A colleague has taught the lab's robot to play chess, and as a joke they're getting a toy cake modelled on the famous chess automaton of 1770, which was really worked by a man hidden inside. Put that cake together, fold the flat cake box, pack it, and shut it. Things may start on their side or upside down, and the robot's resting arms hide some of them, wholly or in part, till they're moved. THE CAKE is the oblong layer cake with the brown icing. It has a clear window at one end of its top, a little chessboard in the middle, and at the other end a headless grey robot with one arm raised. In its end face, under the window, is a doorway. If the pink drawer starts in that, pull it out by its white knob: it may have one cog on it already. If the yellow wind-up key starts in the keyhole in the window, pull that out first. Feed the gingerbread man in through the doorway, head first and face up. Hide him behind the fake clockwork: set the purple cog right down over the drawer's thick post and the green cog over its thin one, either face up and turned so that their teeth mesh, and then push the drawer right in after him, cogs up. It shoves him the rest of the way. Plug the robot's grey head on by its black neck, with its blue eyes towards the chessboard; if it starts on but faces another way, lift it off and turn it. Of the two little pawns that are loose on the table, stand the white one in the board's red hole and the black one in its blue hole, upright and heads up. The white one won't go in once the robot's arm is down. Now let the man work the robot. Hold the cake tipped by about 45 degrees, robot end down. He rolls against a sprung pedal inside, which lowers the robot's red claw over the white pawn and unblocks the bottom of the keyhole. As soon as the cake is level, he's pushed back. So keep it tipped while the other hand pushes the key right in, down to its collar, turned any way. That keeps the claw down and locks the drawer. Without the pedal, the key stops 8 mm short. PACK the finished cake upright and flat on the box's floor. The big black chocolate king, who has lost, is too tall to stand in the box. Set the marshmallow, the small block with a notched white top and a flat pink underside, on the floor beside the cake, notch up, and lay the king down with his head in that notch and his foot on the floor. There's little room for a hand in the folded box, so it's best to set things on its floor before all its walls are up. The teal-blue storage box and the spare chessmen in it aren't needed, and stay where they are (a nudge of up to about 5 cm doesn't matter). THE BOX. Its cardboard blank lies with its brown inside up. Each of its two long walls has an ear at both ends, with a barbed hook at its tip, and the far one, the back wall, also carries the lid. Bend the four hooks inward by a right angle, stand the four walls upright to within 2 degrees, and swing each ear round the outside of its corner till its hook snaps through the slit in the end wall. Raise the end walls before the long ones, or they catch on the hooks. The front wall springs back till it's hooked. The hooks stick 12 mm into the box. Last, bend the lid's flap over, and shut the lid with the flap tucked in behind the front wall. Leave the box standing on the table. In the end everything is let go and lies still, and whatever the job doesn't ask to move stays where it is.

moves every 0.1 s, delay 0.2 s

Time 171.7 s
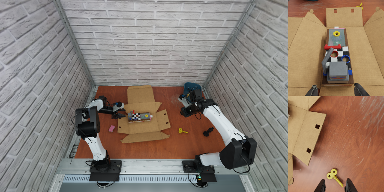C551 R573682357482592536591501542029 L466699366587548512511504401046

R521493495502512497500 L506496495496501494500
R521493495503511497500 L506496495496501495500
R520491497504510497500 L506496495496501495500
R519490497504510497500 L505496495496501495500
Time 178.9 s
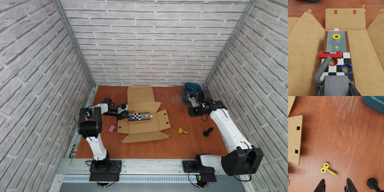C551 R584678355493591541598500518029 L474705366589544513513501401030

L500500500500500500495
L500500499500500500505
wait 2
L501495499
L501490499
L500485499
L500481499
L500480500501493500500
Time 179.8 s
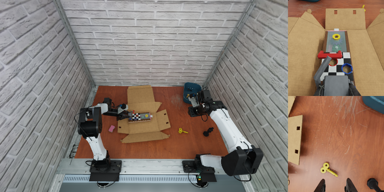C551 R584678355493591541598500518029 L474705366589544512513501401030

L500479501501486499500
L500481501502479499500
L500483506503475498500
L500484511503473498500
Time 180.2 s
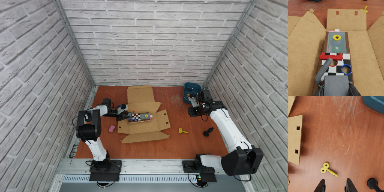C551 R584678355493591541598500518029 L474703363587545518521500402030

L499485515503471498500
L497484519504469499500
L495484521505467499500
L493483522505466499500
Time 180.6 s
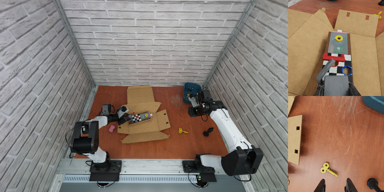C551 R584678355493591541598500518029 L475703360581545537542498409030

L490482523506465499500
L488482524506463499500
L486482524507462500500
L484482524507460500500
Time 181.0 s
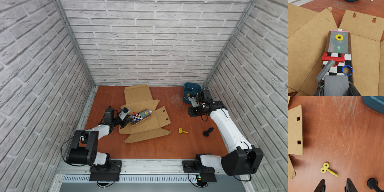C551 R584678355493591541598500518029 L478703359569546555564496423030

L481482524507459500500
L478482523507458499500
L476482522507457499500
L474482521507456499500
